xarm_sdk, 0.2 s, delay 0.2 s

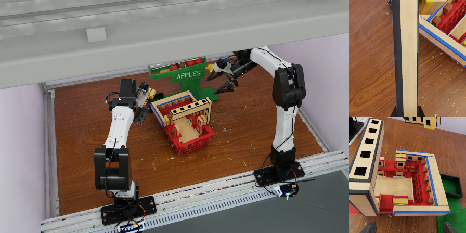R 344 -125 229, -3 87 -49, 98 12 14, 71. L 296 204 196, 55 -25 -80, -59 -79 -16, 15. Camera -598 311 1164, 65 -19 -74, -27 -96 1
right.set_servo_cartesian([343.7, -125.1, 229.5, 163.7, -59.2, 111.1])
right.set_gripper_position(664)
left.set_servo_cartesian([295.5, 203.7, 195.8, -169.0, -35.5, -43.3])
left.set_gripper_position(143)

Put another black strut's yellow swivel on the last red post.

right.set_servo_cartesian([396.5, -108.8, 262.7, 175.4, -62.2, 88.9])
right.set_gripper_position(668)
left.set_servo_cartesian([318.2, 171.6, 237.9, -162.6, -42.5, -54.9])
left.set_gripper_position(0)
